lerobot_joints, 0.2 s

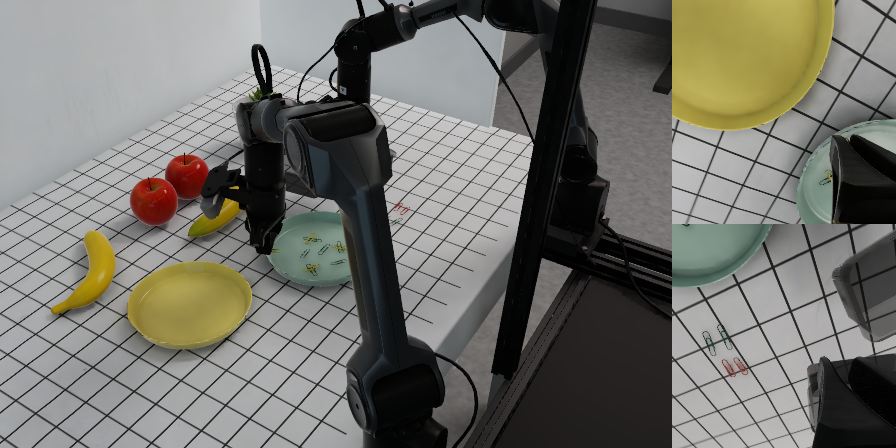R joints 17 111 -81 -2 62 -48, 367 -186 73, 1 1 -100, 92 -40 0, 20. L joints -33 115 -84 2 61 -60, 350 91 57, 9 -1 -100, 46 -89 5, 7. Camera -249 799 776, 44 -67 -59, -83 -55 1
{"right_j1.pos": 17.1, "right_j2.pos": 110.7, "right_j3.pos": -81.0, "right_j4.pos": -2.2, "right_j5.pos": 62.4, "right_j6.pos": -48.4, "right_grip.pos": 20, "left_j1.pos": -33.2, "left_j2.pos": 114.7, "left_j3.pos": -84.3, "left_j4.pos": 1.9, "left_j5.pos": 60.9, "left_j6.pos": -59.6, "left_grip.pos": 7}

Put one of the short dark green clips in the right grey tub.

{"right_j1.pos": 28.6, "right_j2.pos": 110.7, "right_j3.pos": -80.4, "right_j4.pos": -2.5, "right_j5.pos": 60.2, "right_j6.pos": -46.5, "right_grip.pos": 21, "left_j1.pos": -21.3, "left_j2.pos": 111.6, "left_j3.pos": -82.1, "left_j4.pos": 0.9, "left_j5.pos": 60.3, "left_j6.pos": -46.7, "left_grip.pos": 0}
